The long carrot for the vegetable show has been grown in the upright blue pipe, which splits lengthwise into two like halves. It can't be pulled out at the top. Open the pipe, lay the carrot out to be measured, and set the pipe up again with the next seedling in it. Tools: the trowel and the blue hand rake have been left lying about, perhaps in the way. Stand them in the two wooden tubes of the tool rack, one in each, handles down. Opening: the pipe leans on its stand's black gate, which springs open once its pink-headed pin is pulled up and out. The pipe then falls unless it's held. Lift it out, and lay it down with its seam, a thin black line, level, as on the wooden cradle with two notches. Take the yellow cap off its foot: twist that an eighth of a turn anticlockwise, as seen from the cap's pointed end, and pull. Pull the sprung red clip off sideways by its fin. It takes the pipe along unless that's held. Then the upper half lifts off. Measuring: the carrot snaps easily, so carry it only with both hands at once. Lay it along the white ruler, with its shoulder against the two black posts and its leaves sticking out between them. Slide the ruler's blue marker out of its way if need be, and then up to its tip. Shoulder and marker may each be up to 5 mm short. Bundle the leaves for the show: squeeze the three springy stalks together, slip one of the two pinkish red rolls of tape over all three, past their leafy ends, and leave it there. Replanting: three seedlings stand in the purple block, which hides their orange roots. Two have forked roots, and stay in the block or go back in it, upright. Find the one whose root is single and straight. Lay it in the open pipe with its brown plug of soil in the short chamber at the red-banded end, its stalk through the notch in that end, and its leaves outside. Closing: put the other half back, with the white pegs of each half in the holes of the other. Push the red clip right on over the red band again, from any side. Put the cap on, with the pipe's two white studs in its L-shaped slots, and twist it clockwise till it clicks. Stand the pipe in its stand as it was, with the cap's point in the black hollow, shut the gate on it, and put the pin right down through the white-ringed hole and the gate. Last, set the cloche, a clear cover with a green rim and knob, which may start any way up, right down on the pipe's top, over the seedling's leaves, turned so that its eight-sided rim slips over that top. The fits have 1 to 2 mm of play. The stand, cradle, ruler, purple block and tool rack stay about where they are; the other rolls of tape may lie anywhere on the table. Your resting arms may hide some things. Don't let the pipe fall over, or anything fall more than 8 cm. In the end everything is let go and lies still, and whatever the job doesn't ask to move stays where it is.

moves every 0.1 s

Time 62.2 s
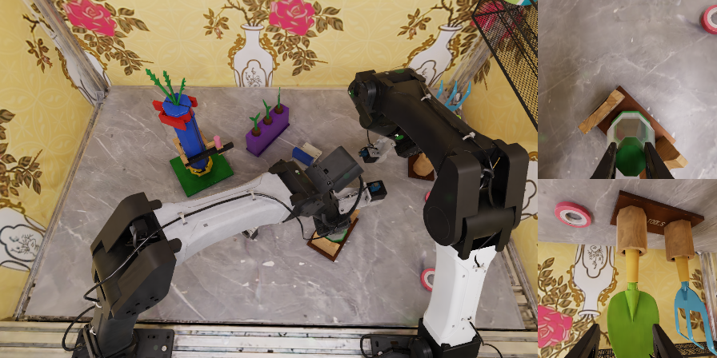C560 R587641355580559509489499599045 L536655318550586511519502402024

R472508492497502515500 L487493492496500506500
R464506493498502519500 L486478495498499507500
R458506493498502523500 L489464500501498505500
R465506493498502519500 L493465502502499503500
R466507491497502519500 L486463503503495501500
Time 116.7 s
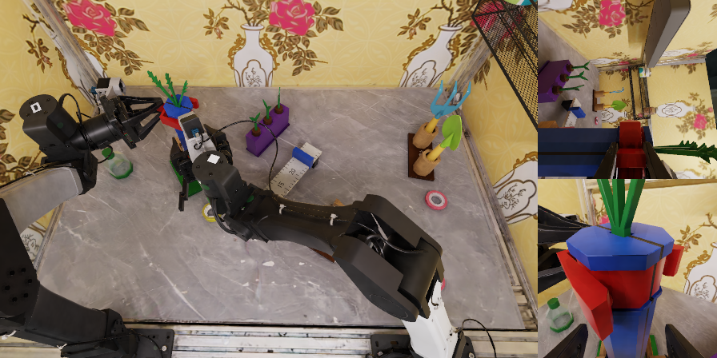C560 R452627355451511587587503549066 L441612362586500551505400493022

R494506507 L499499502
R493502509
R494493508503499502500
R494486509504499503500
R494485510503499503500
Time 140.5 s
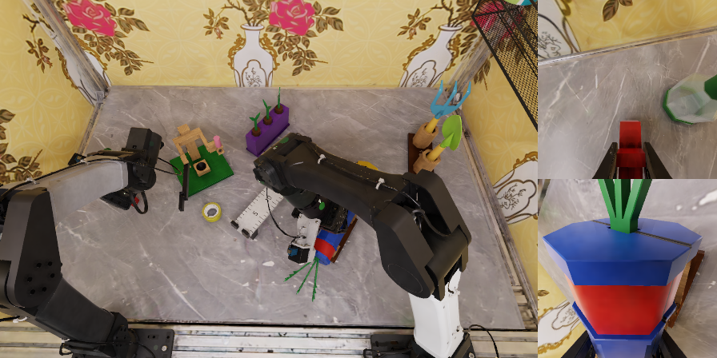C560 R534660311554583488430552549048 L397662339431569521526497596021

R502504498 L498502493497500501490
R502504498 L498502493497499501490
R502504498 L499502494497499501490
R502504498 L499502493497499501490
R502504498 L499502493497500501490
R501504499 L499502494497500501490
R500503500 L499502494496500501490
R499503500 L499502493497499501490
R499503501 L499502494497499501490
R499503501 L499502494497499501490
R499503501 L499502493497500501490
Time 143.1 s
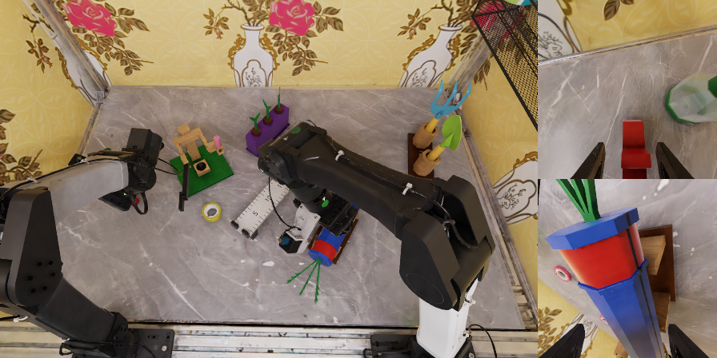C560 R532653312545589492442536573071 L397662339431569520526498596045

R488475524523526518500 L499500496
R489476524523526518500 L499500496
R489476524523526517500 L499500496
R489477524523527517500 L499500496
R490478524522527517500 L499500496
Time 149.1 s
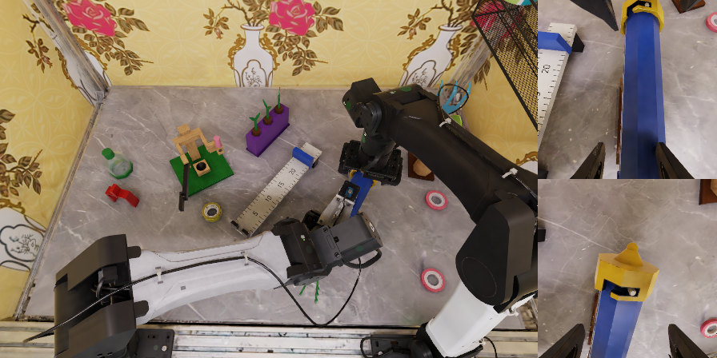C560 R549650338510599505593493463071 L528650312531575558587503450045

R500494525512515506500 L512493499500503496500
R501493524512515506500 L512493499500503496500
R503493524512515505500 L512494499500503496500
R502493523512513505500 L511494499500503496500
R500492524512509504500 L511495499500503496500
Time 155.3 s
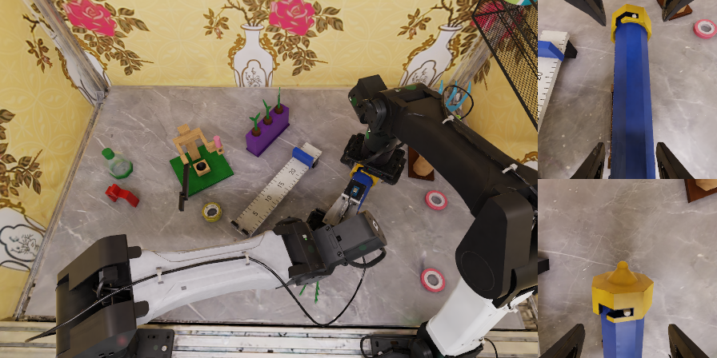C560 R551651342509599509584497446071 L531648311535574557585500448045

R498491508505500502500
R498491507505500502500
R498491507505500502500
R498490507505500502500
R498489507505500502500
R498489507505500502500
R498490507505500502500
R498490507505500502500
R498490507505500502500
R498490507505500502500
R499490507505500502500
R499490507505500502500
R498491506504500502500
R498491505504500501500
R498491505504500501500
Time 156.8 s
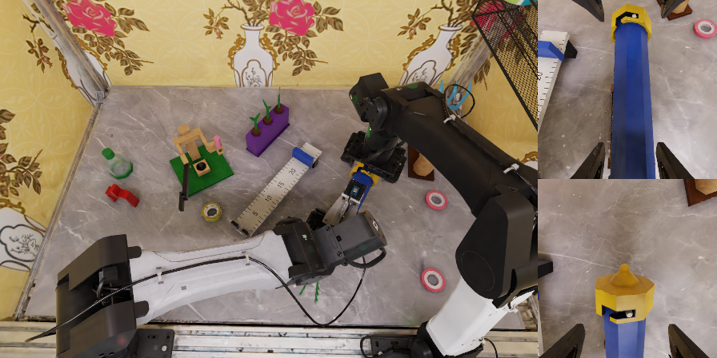C560 R552651343508599510584498446071 L531648311535574557585500448045

R498492504504500501500
R499492504504500501500
R499492504503500501500
R499492504503500501500
R499492504503500501500
R499493503503500501500
R499494502503500501500
R499494502
R499494502
R499495502
R499495502
R499495502
R499495502
R499495502
R499495502
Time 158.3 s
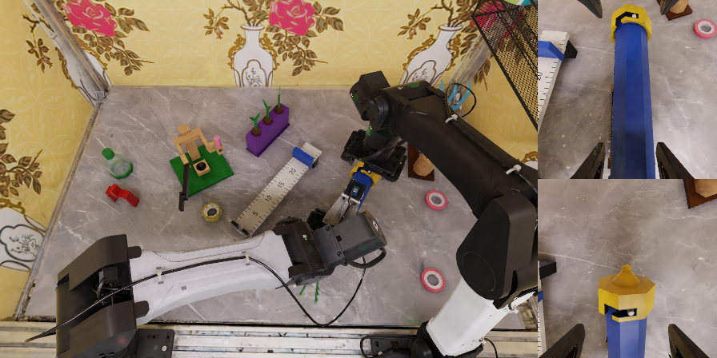C560 R551650344508599511584499446071 L531648311535574557585500448045

R500496502
R500498502
hold
hold
hold
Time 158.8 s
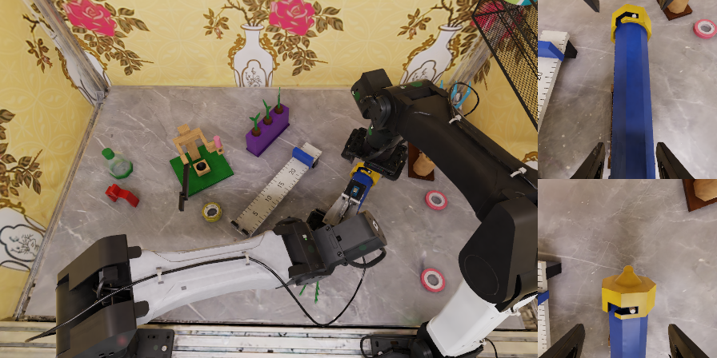C560 R551648345507599514584501446071 L531648311535574557585500448045

R499505508504500501512 L507500501500501497520
R498508515508500503512 L513499503500502494520
R499512513509500503507 L517507510500502494511
R501513509507499502500 L516513515500501496500
R500510506505499502500 L513514516
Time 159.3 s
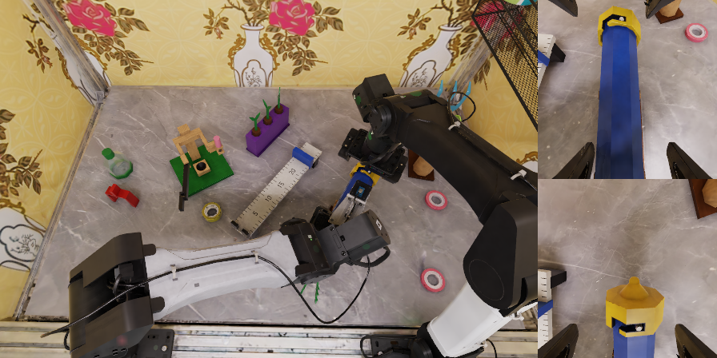C560 R551651347506598520584506445083 L536651312539573556584497446065

R502510503503499501500 L508513517
R503512499 L506508516
R504513495 L505507513
R503509497 L503509511501500500500
R501505499 L501511509500500501500
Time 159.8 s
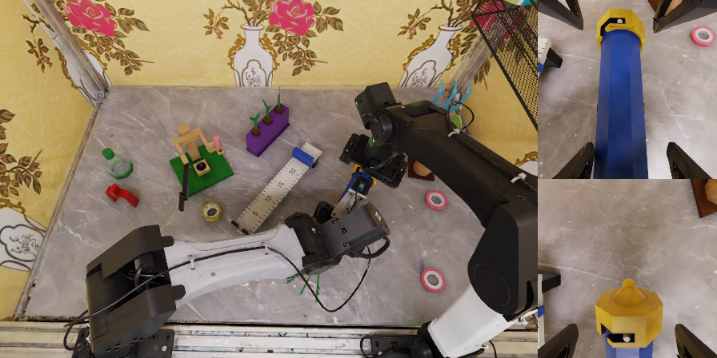C560 R553655347506597522583508445083 L538654317539572557584497446065

R500502501 L499513508500499502500
R500502499 L498513508499499503500
R500503498 L497509509
R500503498 L497506509500499502500
R500503498 L496504507
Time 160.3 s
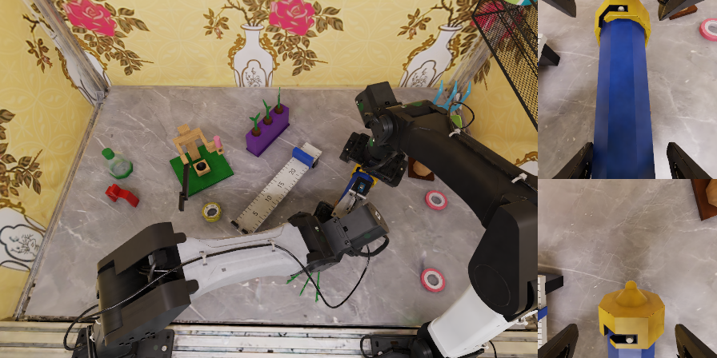C560 R553654347505597523583508445083 L538658318537573557584499446065

R500503498 L497503505
R500503498 L497502504
R500503498 L497502504
R500503498 L497502504
R500503498 L497502504
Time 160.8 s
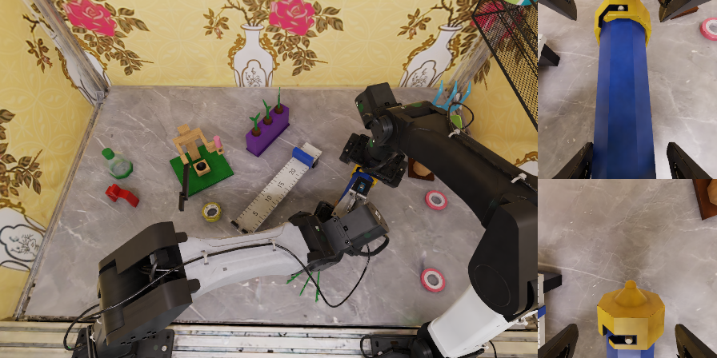C560 R552655347505597523584508446083 L538658318537574557584499446065

L497502504
L497502504
L497502503
L498501501
L498501501
L498501501
L498501501
L498501501
L498501501
L498501501
L498501501
L498501501
L498501501
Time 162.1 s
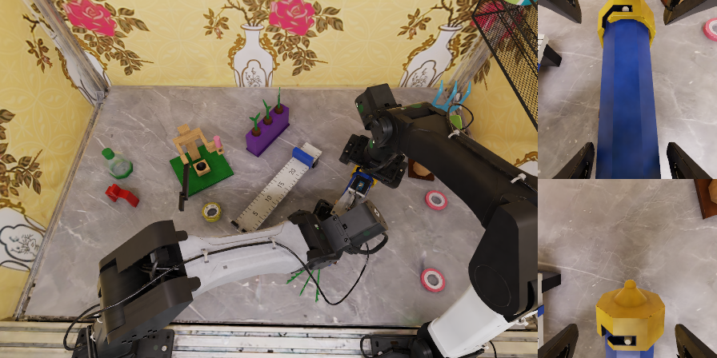C560 R552655347505597522584508446083 L537658319536574557585500447065

hold
hold
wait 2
R501505501498500499493 L500501499500500500460
R502511502496500499493 L500501499500500500460
R502510502496500499495 L500501499500500500460
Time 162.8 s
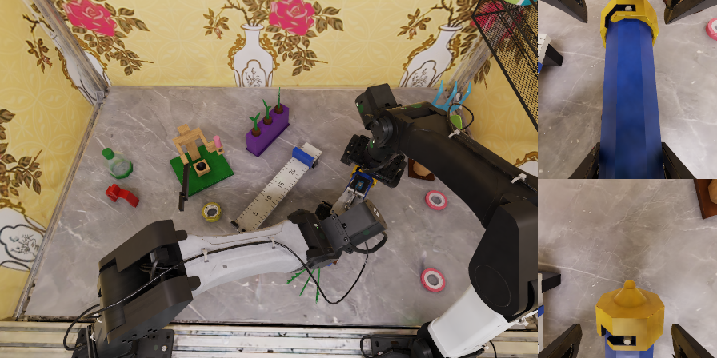C560 R553655347505597522584508446077 L537659320536574557585500447048

R502514503495500499500 L500500499500500500460
R502517503494500498500 L501500499500500500460
R501519503494500498500 L501500499
R501515503495500499500
R501513504495500499500
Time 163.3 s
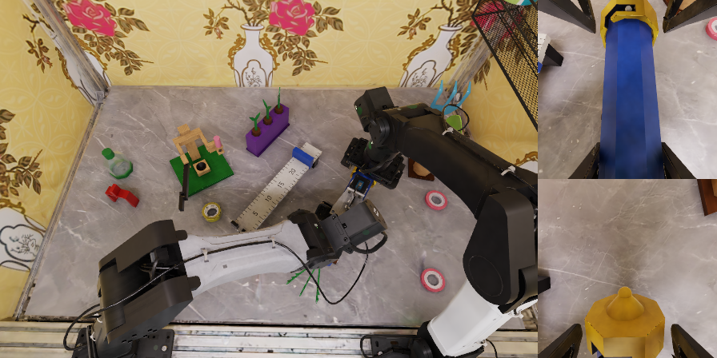C560 R554659347506598519584505445076 L537659320536574557585500447048

R501513505495500499500
R501515505495500499500
R501516502494500499500
R500513501495500499500
R500510502496499499500
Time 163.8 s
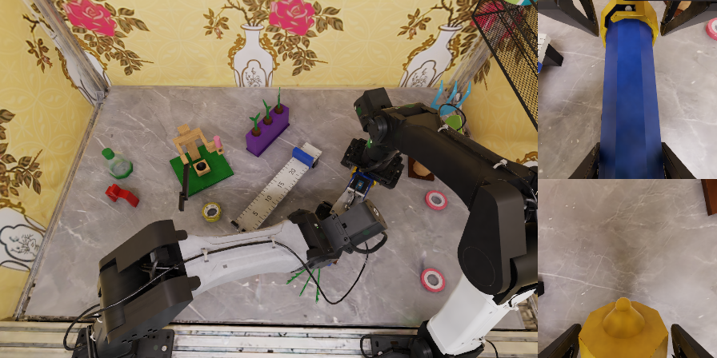C560 R554661348506598516583504445076 L537659320536574557585500447048

R499508502497499499500
R499507502497499499500
R499507502497500499500
R499507502497500499500
R500507502497500499500
R500508501497500499500
R500508501497500499500
R500508501497500499500
R500508501497500499500
R500508501497500499500
R500507501497500499500
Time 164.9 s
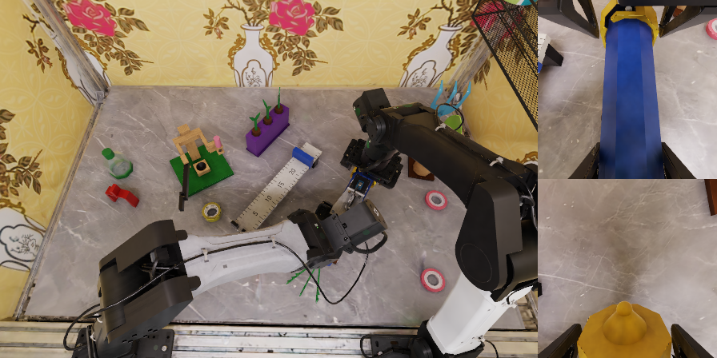C560 R554663348506599515584503445076 L537659320536574557585500447048

R500504501
hold
hold
R500500499499500500460
R500500499499500500460
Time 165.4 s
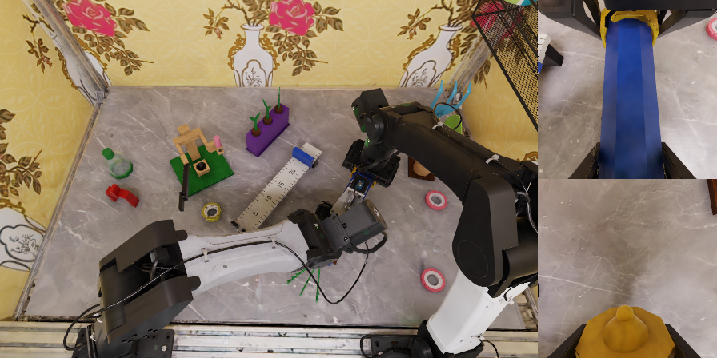C560 R554663348507599514584502445062 L537659320536574557585500447048

R500500500499500500460
R500500500500500500460
R500500500500500500460
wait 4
R496499503502499504490
R493499506505499508490
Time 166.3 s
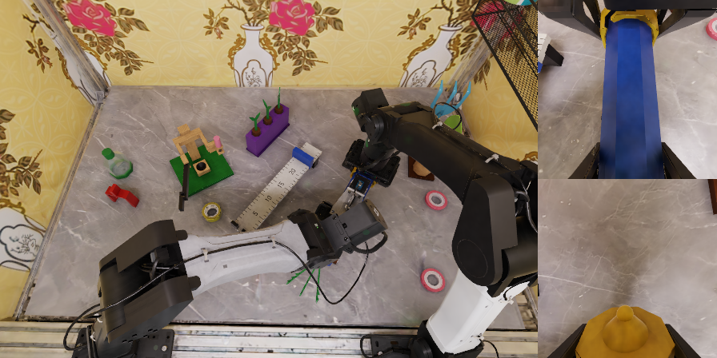C560 R554663348506599513584502445063 L537659320535574557585500447048

R490498509507499511490
R487497512510499513490
R487496512512499516490
R487495512513498517490
R488494512513498518490
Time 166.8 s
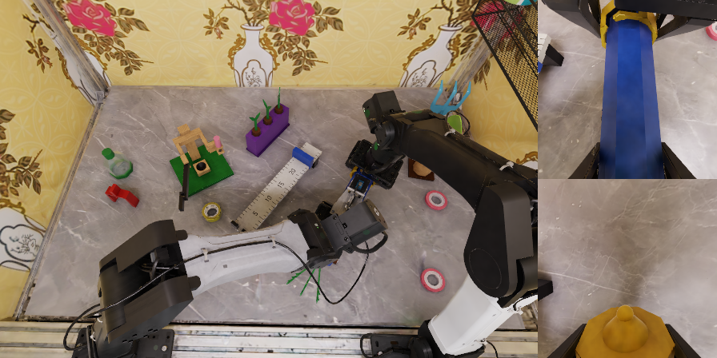C560 R553663349495598520582516445063 L537659320535574557585500447048

R488493511513497518490
R488492511514497518490
R488492511515497518490
R488491511515497518490
R488490511515496518490
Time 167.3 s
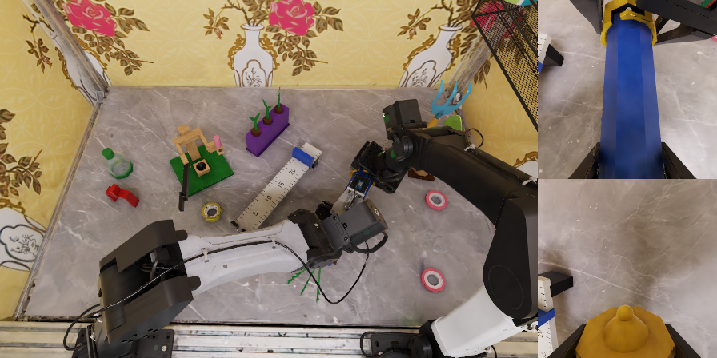C560 R553663349478593530577536447063 L537658320535574557585500447048

R488489511515496517490
R488488510515496517490
R489488510515496517490
R490487510515496517490
R491487508515496516490
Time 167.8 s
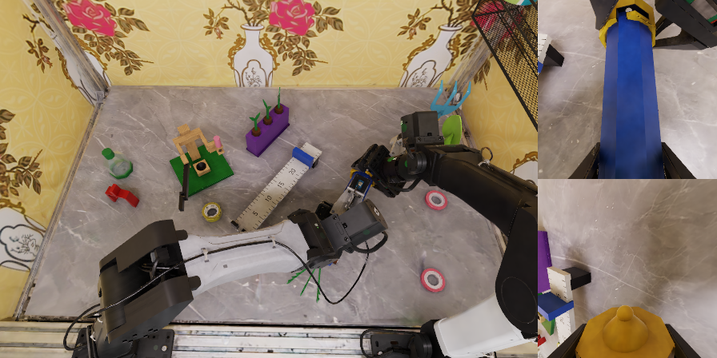C560 R552662349463585539570552452063 L537658320535574558585500448048

R492487507515497515490
R493488506515497515490
R494488506514498515490
R495490503511499512490
R496493501508500509490
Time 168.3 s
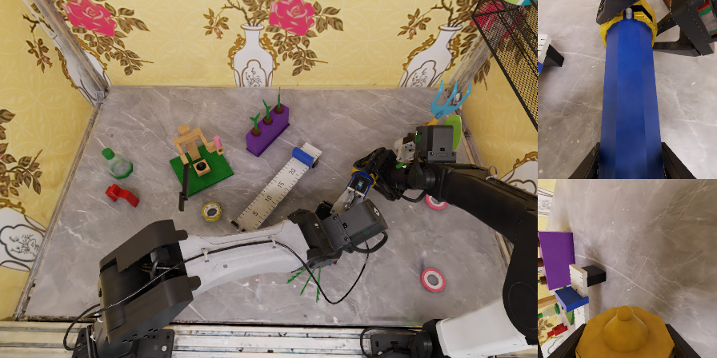C560 R552662350450572548560569459063 L537658320535574558585500447048

R498495499506500507490
R499497497505501506490
R499497497504501505490
R497497497503500504490
R497498498502499503490
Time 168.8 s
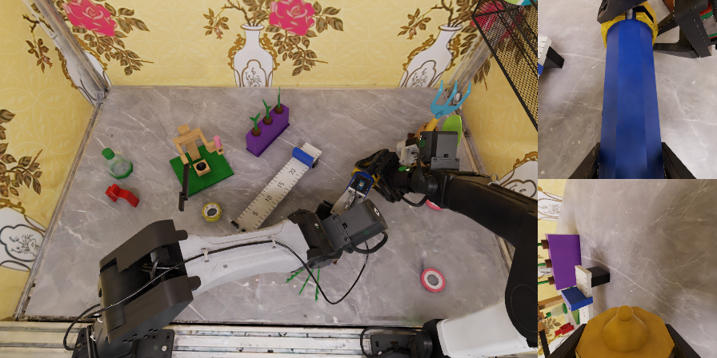C560 R553661350448569551557572461063 L537658320535574558584502446048

R496498498502499503490
R496498497502499502490
R496498497502499502490
R496498498502499503490
R496498498502499503490
R496498497502499502490
R496497497502499502490
R496498497502499502490
R497498498502499502490
R497498498502499502490
R497498497
R496498497502499502490
R496498497502499502490
R497498497
R497498498
R497498497
R496498497
R497498497
R497498497
R497498497
R496498497
R496498497
R497498498
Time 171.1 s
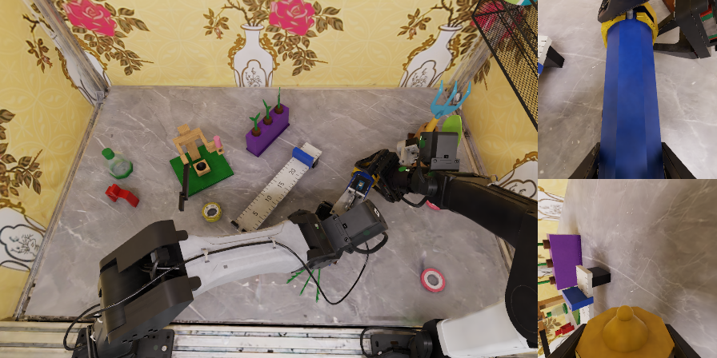C560 R553661350448568552557573461063 L537658320535573558585501447048

R498498498
R498498498
R500500499498499502490
R502502500496499502490
R503501505496498503490
R504500510496498504490
R508500516499499503490
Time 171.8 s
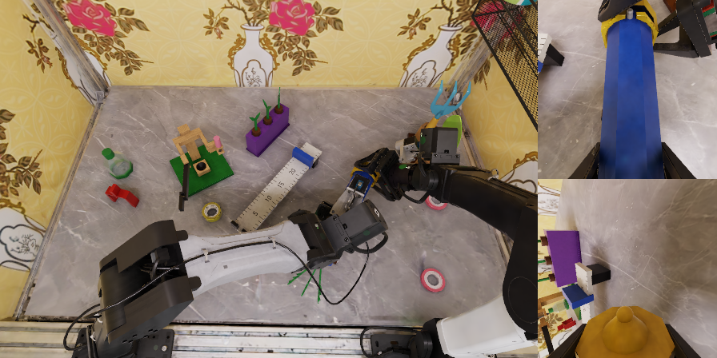C560 R552661350445569548556573460063 L537658320535573558586500448048

R512499520501501500490
R514498523504502498490
R516497525506503496490
R518497526507504496490
R519496528508505495490 L499501498
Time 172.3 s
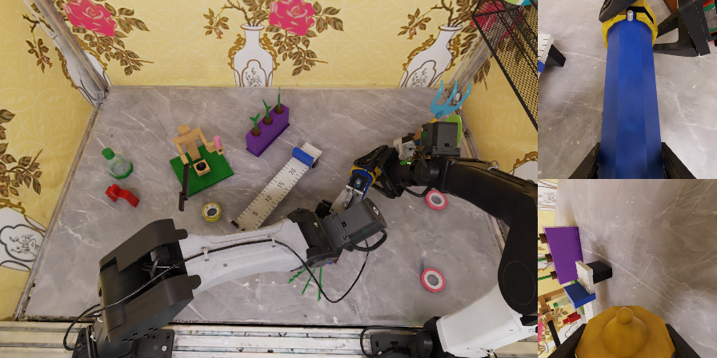C560 R552662351440568543554573459062 L537658321536573558586499449048

R521496530509505494490 L499501498
R522495532509505493490 L499501497
R519495527509504494490 L499501497
R511495517506502496490 L499502497
R504495512505500498490 L499501497
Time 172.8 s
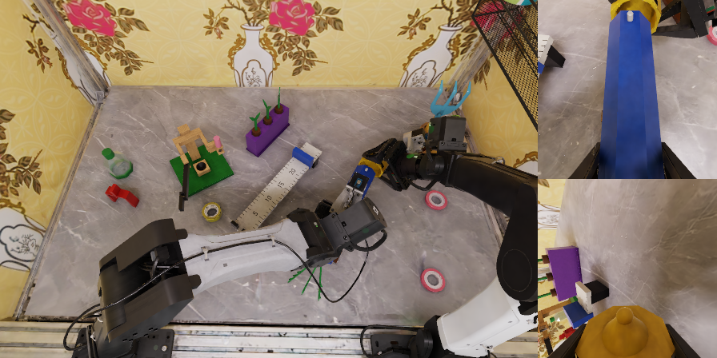C560 R559662357447569549555572458062 L537658321536573558586499449048

R502495510505500498490 L499501497
R501494510505499498490 L499502497
R501494510505499498490 L499501497
R501494509505499499490 L499501497
R501494509505499499490 L499501497
R500494509505499499490 L499501497
R500494509505499499490 L499502497
R500494509504499499490 L499501497
R500494509504499499490 L499501497
R500494509504499499490 L499501497
R500494509504499499490 L499502498
R500494508504499499490 L499501497
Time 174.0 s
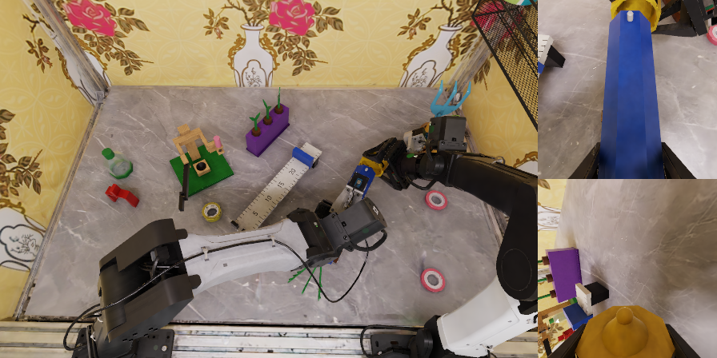C560 R559662358447569549556572459062 L537658321536573558586499449048

R500495508504499499490 L499501498
R500495507504499499490 L499501498
R500496506503499499490 L499501497
R500496506503499499490 L499502497
R500496506503499499490 L499501498
R500496506503500499490 L499501498
R500497506503500499490 L499501497
R500496506503500500490 L499501497
R500496506503499500490 L499501498
R500497505 L499501497
R500497505 L499502497
R499496505503499500490 L499501498
R499496505503499500490 L499501498
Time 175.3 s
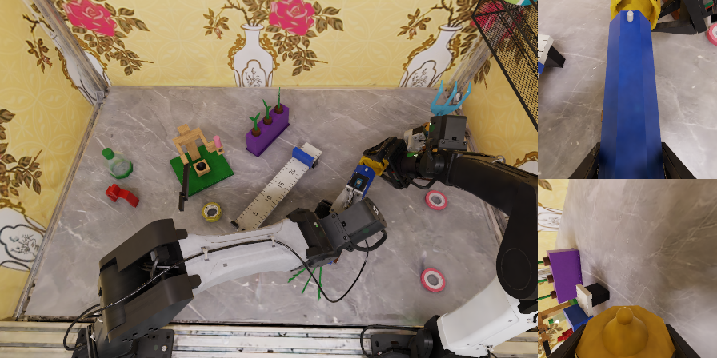C560 R559662358448569550556572459062 L537658321536573558586499449048

R504500503498500495490 L499501497500501502514
R508505501494501491490 L499501497500501502513
R511509499490501487490 L498501499501501502512
R512513495487501485490 L499496504503499500500
R511513495485499482490 L500491508505498499500
